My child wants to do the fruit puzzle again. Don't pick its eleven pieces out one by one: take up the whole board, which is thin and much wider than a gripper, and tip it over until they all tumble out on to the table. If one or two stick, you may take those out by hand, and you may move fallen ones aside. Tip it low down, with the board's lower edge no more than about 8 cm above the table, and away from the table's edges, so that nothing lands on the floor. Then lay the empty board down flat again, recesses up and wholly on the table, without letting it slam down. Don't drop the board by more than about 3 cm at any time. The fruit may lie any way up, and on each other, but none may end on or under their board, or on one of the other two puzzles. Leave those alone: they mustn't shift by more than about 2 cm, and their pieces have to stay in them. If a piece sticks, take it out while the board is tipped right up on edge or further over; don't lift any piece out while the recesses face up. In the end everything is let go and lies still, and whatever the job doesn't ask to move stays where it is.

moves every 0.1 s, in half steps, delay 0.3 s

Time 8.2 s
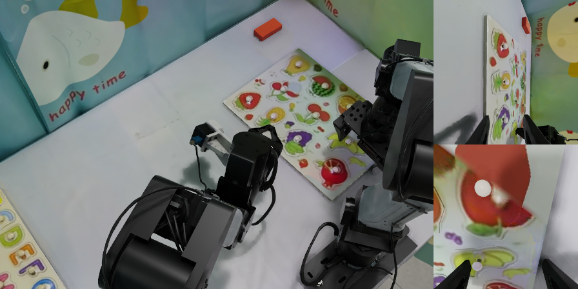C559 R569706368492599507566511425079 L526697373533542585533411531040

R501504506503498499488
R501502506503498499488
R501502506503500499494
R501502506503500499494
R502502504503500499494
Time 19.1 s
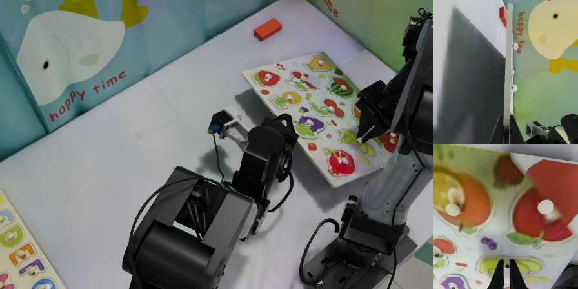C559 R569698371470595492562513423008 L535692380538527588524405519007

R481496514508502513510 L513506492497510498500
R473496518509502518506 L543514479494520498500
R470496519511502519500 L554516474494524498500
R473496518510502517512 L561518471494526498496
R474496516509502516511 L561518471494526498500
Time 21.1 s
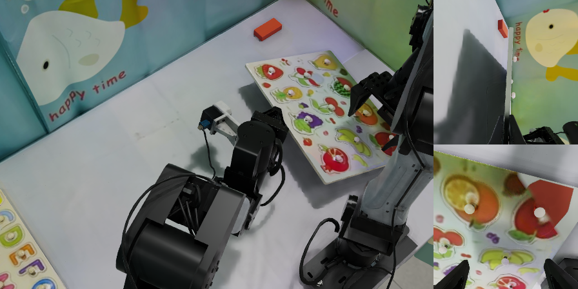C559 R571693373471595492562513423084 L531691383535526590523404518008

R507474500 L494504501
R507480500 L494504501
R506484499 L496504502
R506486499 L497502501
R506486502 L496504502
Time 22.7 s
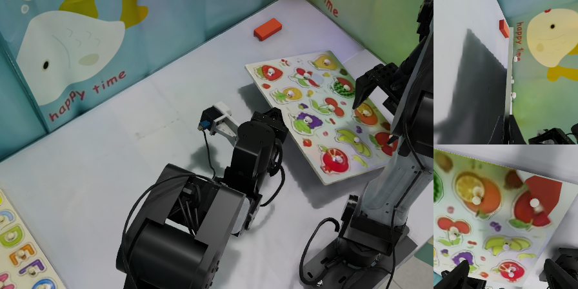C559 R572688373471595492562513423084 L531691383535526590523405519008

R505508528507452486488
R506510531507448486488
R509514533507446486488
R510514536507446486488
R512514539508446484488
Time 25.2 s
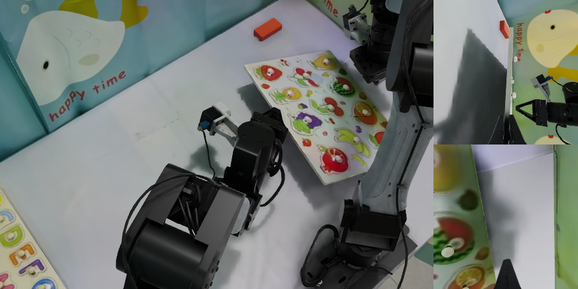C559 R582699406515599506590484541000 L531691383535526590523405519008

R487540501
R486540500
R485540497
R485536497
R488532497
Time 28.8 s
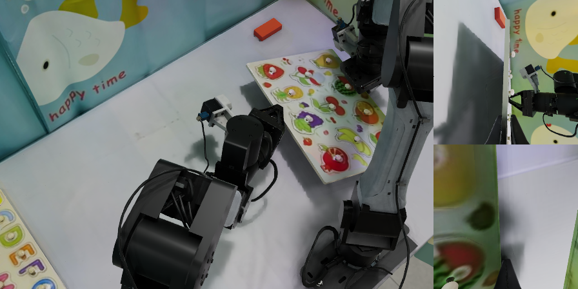C559 R580706406519598507587479544000 L532691384547525585524404515012

R488506492497498505500 L517504497502514504500
R488506492497498505500 L517498500504512505500
R488506492497498505500 L514498500504510505500
R488506492497498505500 L513498502504510505500
R488506492497498505500 L512498501503508502495
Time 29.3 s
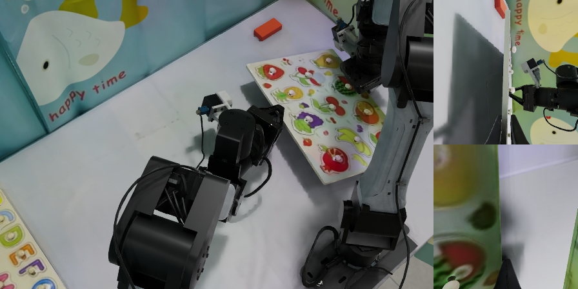C559 R580706406519598508587479544000 L533692385554526580524404515012

R488506492497498505500 L509498501503506502495
R488506492497498505500 L504498501
R487506491497498505500
R487506491496498507500
R487506491496498507500
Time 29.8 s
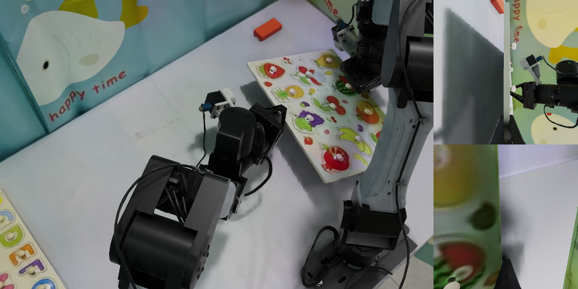C559 R580706406520598508587479544000 L534692385556526578526404513006

R487506491496498507500 L500504500500500500506
R487506491496498507500
R488506492498498506500
R488506492498498506500
R488506492498498506500
R488506492497498508500
R488506492496498507500
R488506492496498507500
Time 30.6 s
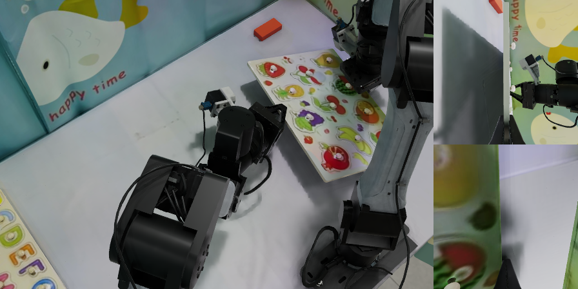C559 R580706406520598508587479544000 L534692385557525578526404512006

R488506492496498507500
R488506492496498507500
R488506492496498507500
R487506494497498508500
R488506492496498507500
R495478497496498507500 L498502499499500502490
R502448501496498507500
R502446501496498507500
R491408496500498507500 L486476493498500506495
R482376490506496506500 L471450485498502511495
R470344487512494508508 L449418473494506520495
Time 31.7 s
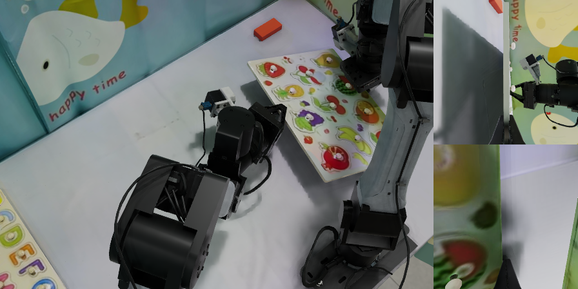C559 R579705406518598507588481544000 L534692385557525578526404512006

R479360495517494504508 L453424473495506518495
R470362487516494506507 L439404469495506521495
R452376470513494509523 L431394463495506521495
R430370460516490516523 L420376451493510524495
R425370461520490516535 L417378449495510525495
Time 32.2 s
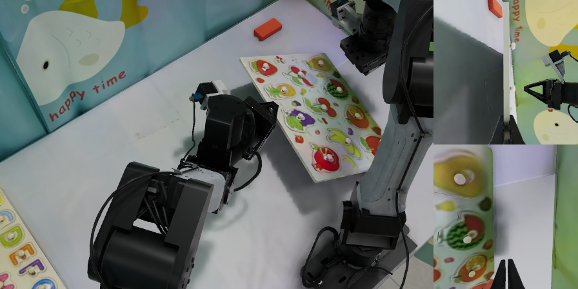C559 R574689405512599509587485547005 L528686383555534576535408515006

R433376464523494516523 L423388450497510522495
R441390470520496516512 L433404452497512522495
R464420478515500510500 L463422465499512512495
R463418480515498510523 L463418465501512513495
R460412478519498511523 L457408464503512514495
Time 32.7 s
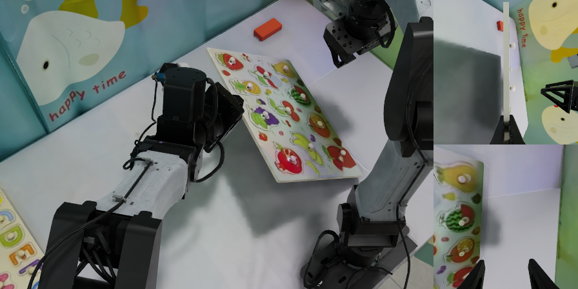C559 R561673399502599516584490553050 L511674376549550571553418521006

R447398474523496513513 L444394458503512517495
R465408481522498510500 L456400465506508509495
R465408481521498512520 L455404463505508511495
R461412479521498512519 L454412457503510514495
R447404471522496515510 L444410450499510519495
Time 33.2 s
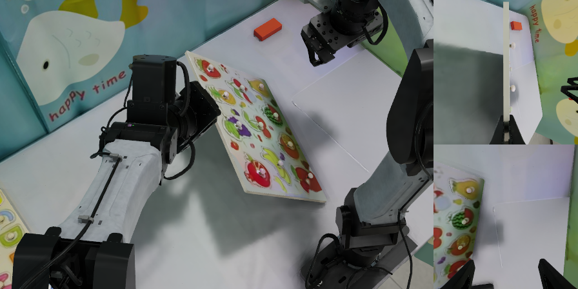C559 R550664394494598519582494556072 L501669370545562565565428524006

R462412477521498512500 L456416461504508512495
R465408477523500513500 L455414455504508515495
R464408475522500515500 L453418451502510518495
R450402471523498516500 L439418444499508523495
R467414478522500515500 L451424455503506517495
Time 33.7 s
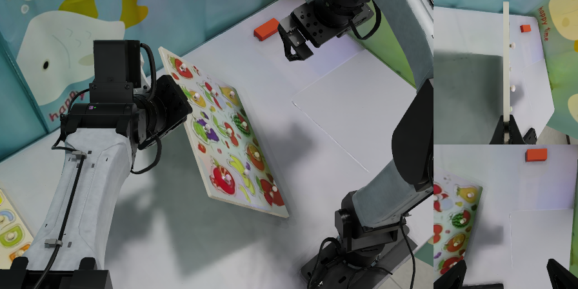C559 R541654390486596524580497560091 L490662364539570560575438523006

R468412476522500515500 L453428451504504519495
R466410472522500515500 L456434447502506523495
R452398470525498517500 L448432441499506526495
R470414477522500515500 L456436454504504519495
R495434487518506510500 L452436446504504527495
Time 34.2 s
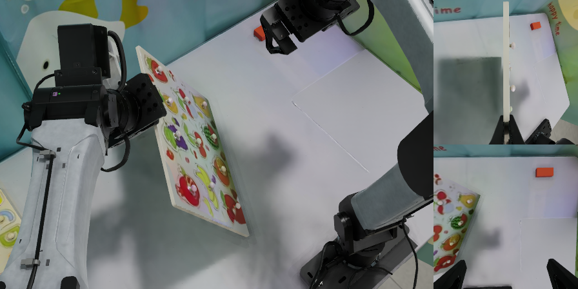C559 R531645386478593528578499563091 L480657358532577555584450521006

R513452495516508506500 L448438438501506534495
R515456496514506505500 L447442433498506542495
R517456500517506504500 L445444431498504549495
R516456498517506504500 L460458437497502551495
R513460499515504503500 L475470444497500551495
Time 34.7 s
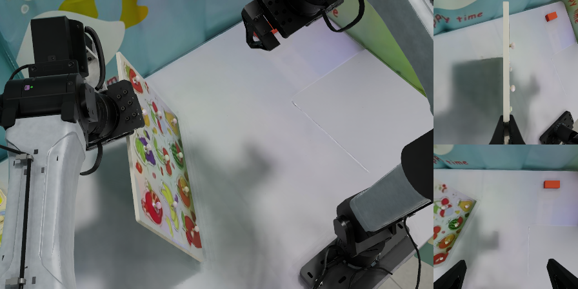C559 R524639383473591530576501565091 L470653352520584550593468518006

R512470501511504502500 L498476460499498552495
R508488503 L518480469499498552495
R505504503 L530486477496494553495
R504508505 L528490483497488554495
R502506504 L519496486499482552495
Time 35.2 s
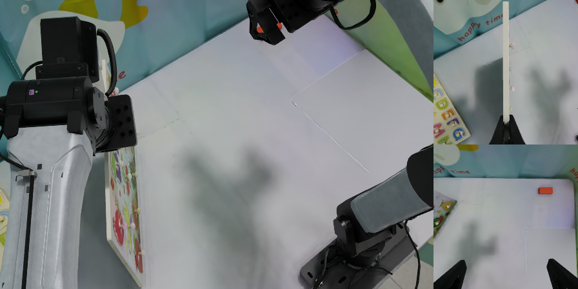C559 R525633382470588537577499564091 L466651345495589546599498513006

R501506503 L508502491499478548495
R499506502 L500500493501478542495
R499506502 L492492490503478536495
R499506502 L490486491506480531495
R499506502 L488482489507482526495
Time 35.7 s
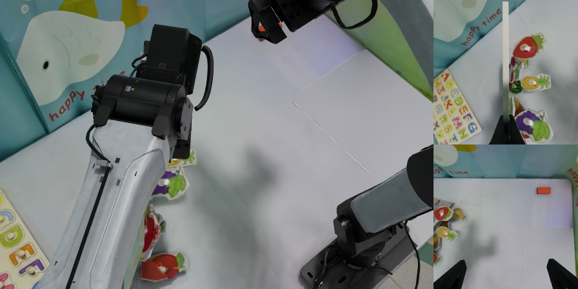C559 R525633382471588538577498564091 L477655344472586543596528507006

R499506502 L488482489506484523495
L489484488504484522495
L491484489504486522495
L490484486504486522495
L486480485505486518495
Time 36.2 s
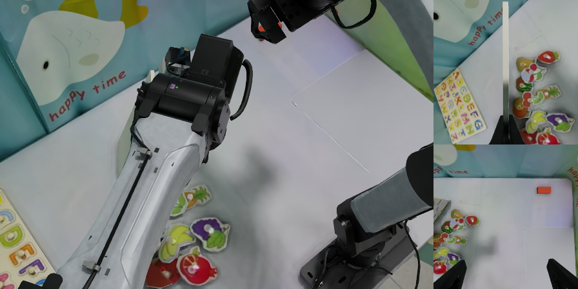C559 R525633383471588537577499564091 L480658345459582541591541509006

L481476485505486513495
L478472485507488512495
L478472485507488512495
L478474485505490511495
L481476485506490509495
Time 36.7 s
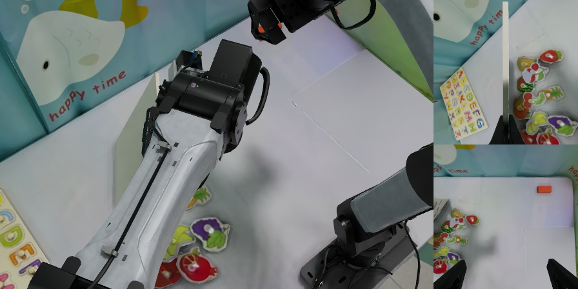C559 R525634383471589537577499563091 L482659346454580539588546510006

L483478486504492508495
L488480489506494506495
L493484493505496503495
L496486495
L499488497
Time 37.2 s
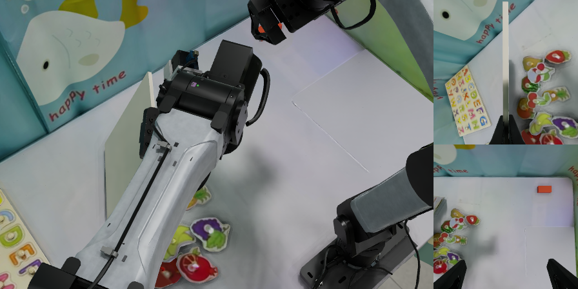C559 R525634383471589537577499563091 L480658345450578538586549513006

L498490499
L500494500
hold
hold
hold
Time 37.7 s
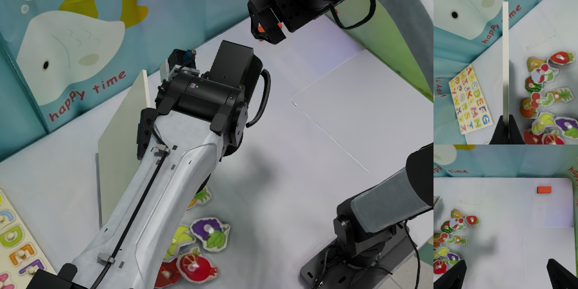C559 R525634383471588537577499563091 L479656344448576539585550516006

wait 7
L486496500500502490495
L469488496501502481495
L448478491504504466495
L430470486507504457495
L453484488504506466495
L461498490501510462495
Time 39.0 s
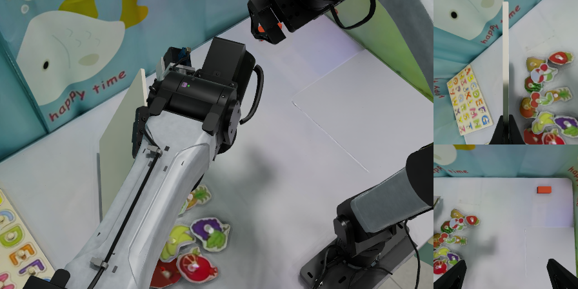C559 R525634383471588537577499563091 L477654344452578540587546516006

L463512497500514457495
L474518502500514461495
L462510499504512459495
L467504502508514452495
L477500516511514445495
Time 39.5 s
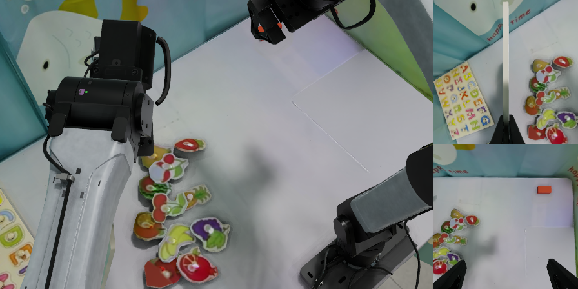C559 R525634383471588537577499563091 L461648340468585541594526520006

L480490525515508442495
L518486548519508440495
L542496562518506437495
L568514570516502434495
L581518576517494432495
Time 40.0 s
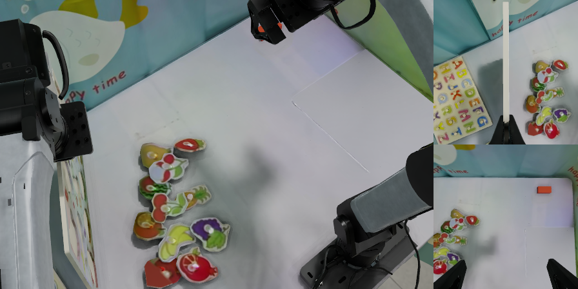C559 R525634383471588537577499563091 L449647339487589544597502524006

L588516581519490436495
L591516583521486440495
L592522574520490446495
L594530571516490448495
L592528572517488449495
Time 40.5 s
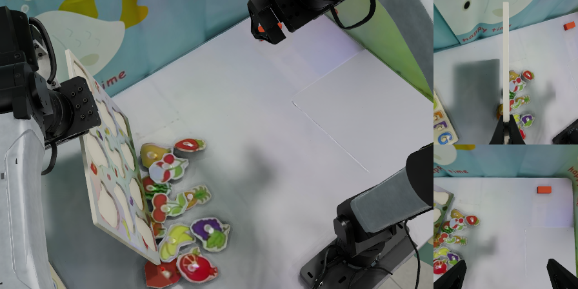C559 R525634383471588537577499563091 L458648349511585552592472526006

L595526574519488450495
L573518559517492461495
L573516559519492462495
L578516560519492462495
L593524563520492460495
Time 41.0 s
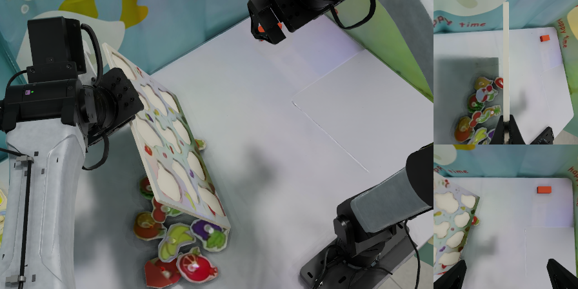C559 R525634383471588537577499563091 L472653358524577559581451531006

L576518551516494465495
L572518554518492466495
L571518555518490466495
L582524560521490466495
L573518549517494471495
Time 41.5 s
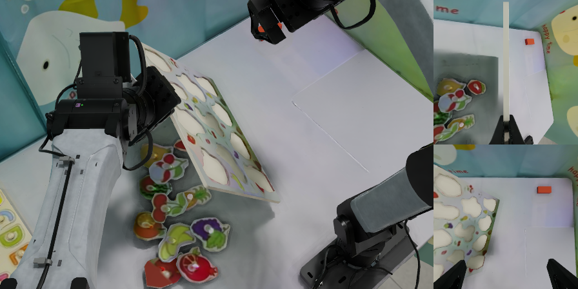C559 R525634383471588537577499563091 L485658365531569565571438532006

L572518546517494471495
L571516548520492470495
L582520553522490467495
L570516543519496472495
L571518541520494470495
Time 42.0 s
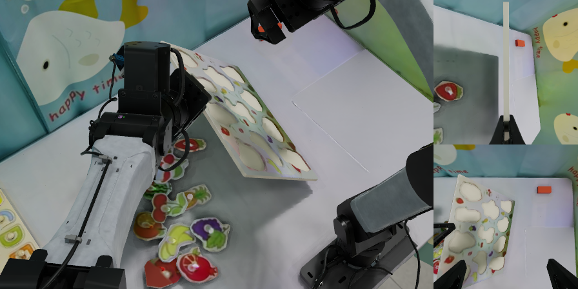C559 R525634383471588537577499563091 L496663371533562571562429533006

L572512544523492470495
L583516549524492468495
L571512538521496473495
L569518534519496472495
L566518535522494471495
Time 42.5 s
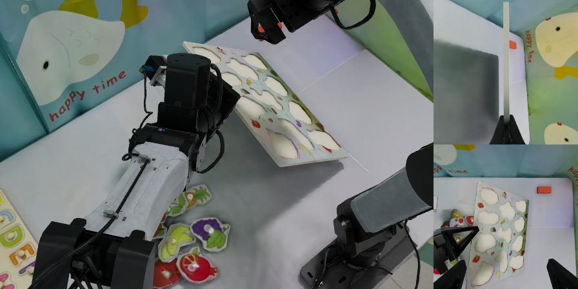C559 R525634383471588537577499563091 L508669378534553577552421532006

L574526540526492469495
L563520528521496473495
L563522525521498473495
L560516529523496472495
L563518533526494472495
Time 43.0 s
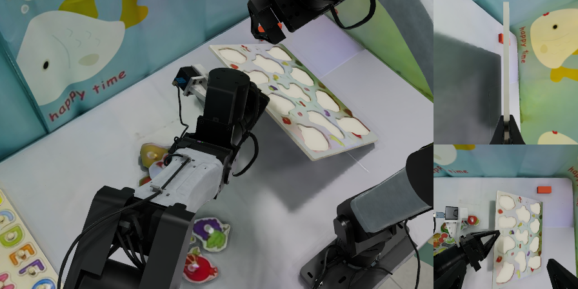C559 R525634383471588537577499563091 L521677383535546582543415530006

L560518526522498474495
L554512524520500477495
L543510519518500481495
L535510519516500484495
L533510515515500486495
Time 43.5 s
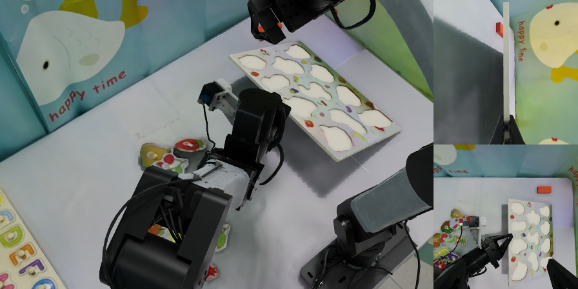C559 R525634383471588537577499563091 L531685387535537586533409525006

L531510511513502487495
L526506508512502489495
L523508506510504492495
L521510505509504494495
L523512506506504494495
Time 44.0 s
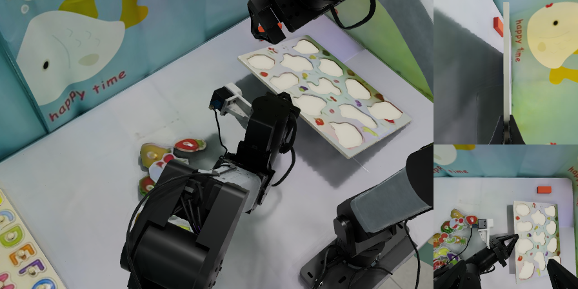C559 R525634383471588537577499563091 L535688389534531589527406522006

L523518506505504496495
L521516502505506496495
L517516500505506496495
L514514497505506496495
L514514497504506498495
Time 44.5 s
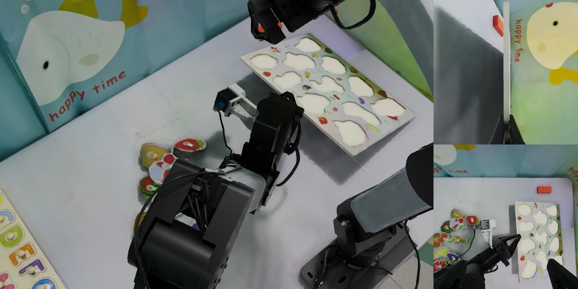C559 R525634383471588537577499563091 L537689391533529590526406521006

L514514497504506498495
L514514497504506498495
L514512497504506498495
L512510496503506499495
L509506497
L508504496
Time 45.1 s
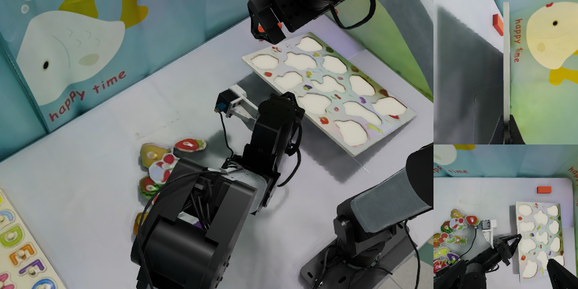C559 R525634383471588537577499563091 L538690391534528590524405520006

L505504496
L505504496
L504504498
L502504497
L501504498
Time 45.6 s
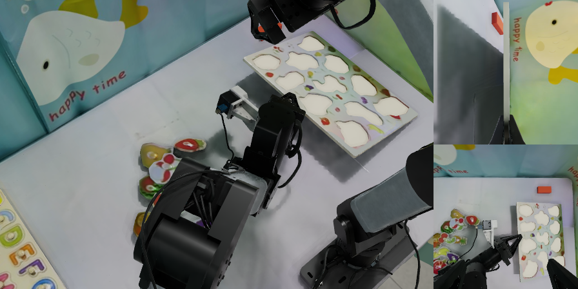C559 R525634383471588537577499563091 L538690391535526590524405519006

L499504497
L499506497
L498504499
L499504497
L499506497
L498504499
L500506500499500502514
L501506503499500502507
L501506503496500502517
L499504504495498504509
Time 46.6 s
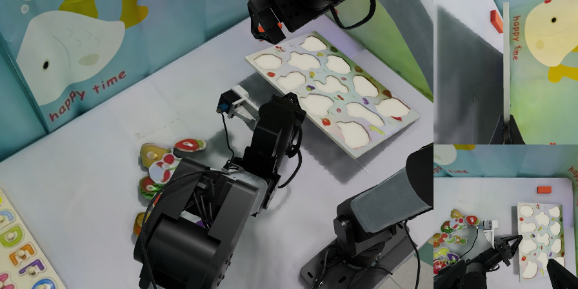C559 R525634383471588537577499563091 L539690391536526590525405518007

L498506506492496504521
L497506508493496507515
L496514509492496509508
L493526510491494510500
L492532509488494511500
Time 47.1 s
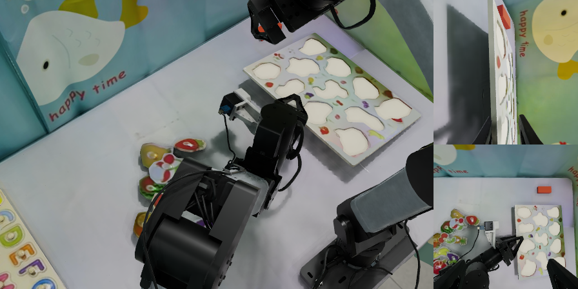C559 R525634383471588537577499563091 L539694390536532588530407522034

L490534508487492513500
L489520502485492514500
L487506498487492515500
L484498492487490515500
L479498481484490516500
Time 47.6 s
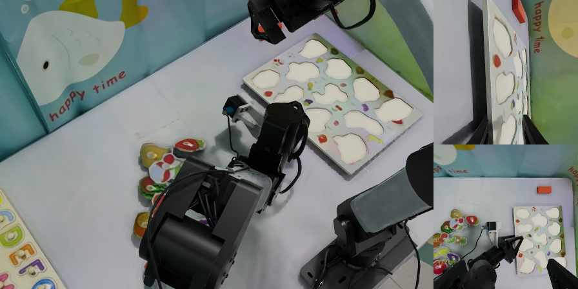C559 R525634383471588537577499563091 L540701389534542584538412528038

L472498467485490514500
L465500455485492512500
L462492453489492509500
L463482455491490506500
L465450462495490504500
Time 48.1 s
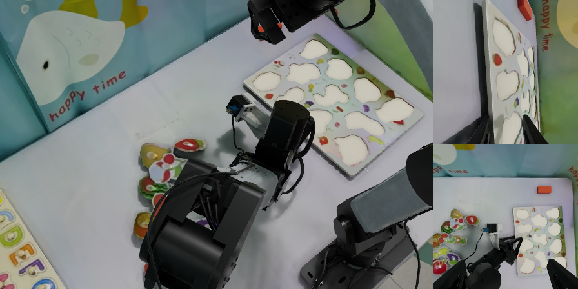C559 R525634383471588537577499563091 L540701387530549582545417532038

L466418468497490501500
L472394474501490498505
L471386478502490497505
L472398474501490498507
L470416470497490501505
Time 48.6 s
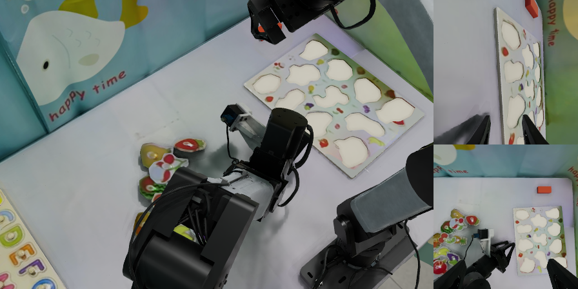C559 R525634383471588537577499563091 L537697379529554579549421536039

L469420464493490503540
L467414463493488503540
L470434473494488501532
L474454485498488499511
L479474495498488499506
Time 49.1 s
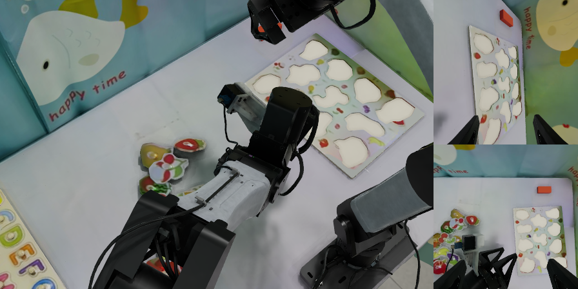C559 R525634383471588537577499563091 L536678375530552580548419534074

L480482501498488499500
L482478502499488497500
L482474505502488497500
L485472504503490495500
L489472505504492493500
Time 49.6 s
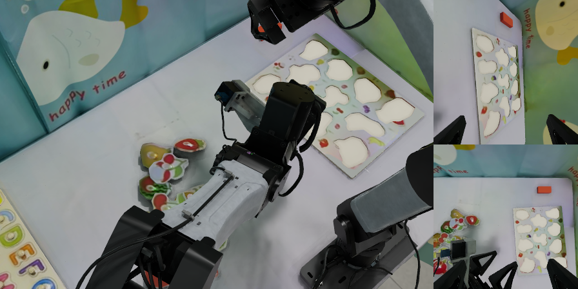C559 R525634383471588537577499563091 L534674371528554579550421536094

L492476504503494495500
L495486504
L498498503
L497506501
L498506499
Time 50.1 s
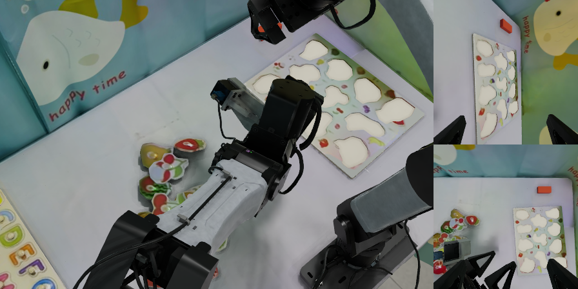C559 R525634383471588537577499563091 L533671372526553581547420537094

L500506500
L500504500
L500504500
L501504498
L503504499
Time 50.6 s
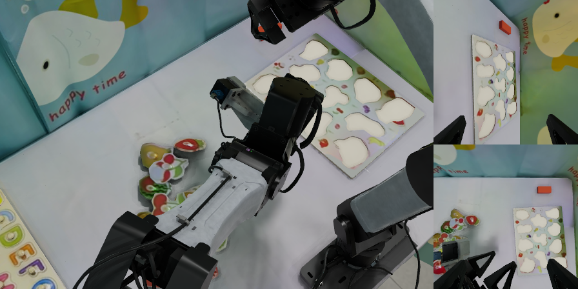C559 R525634383471588537577499563091 L533670372525553581546420538094

L501504498
hold
hold
hold
hold
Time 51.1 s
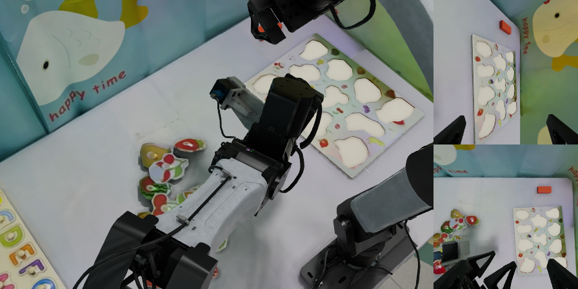C559 R525634383471588537577499563091 L533671372525553581546420538094

hold
hold
hold
hold
hold
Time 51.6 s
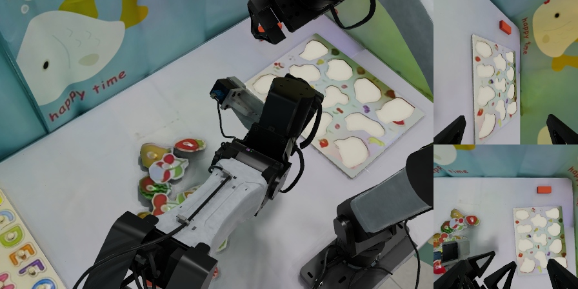C559 R525634383471588537577499563091 L533671372525553581546420538094

done
